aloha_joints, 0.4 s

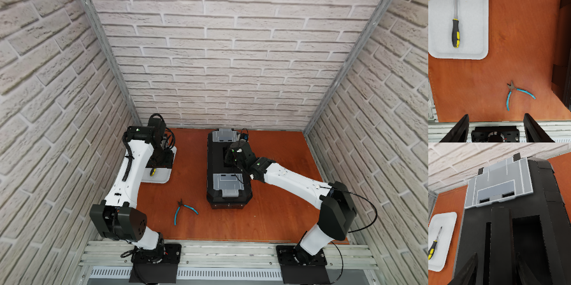R joints 44 97 75 -15 21 44, 392 -9 215, 77 27 -58, 2 -92 -40, 42. L joints -4 88 97 -88 -1 -3, 289 288 251, 17 0 -99, -1 -100 0, 59. Camera -104 79 884, 64 -1 -77, 1 -100 2
[-0.062, 1.540, 1.685, -1.540, -0.015, -0.059, 0.63, 0.775, 1.693, 1.311, -0.270, 0.358, 0.760, 0.45]

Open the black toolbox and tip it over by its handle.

[-0.062, 1.540, 1.685, -1.540, -0.015, -0.059, 0.63, 0.774, 1.670, 1.341, -0.248, 0.360, 0.770, 0.00]
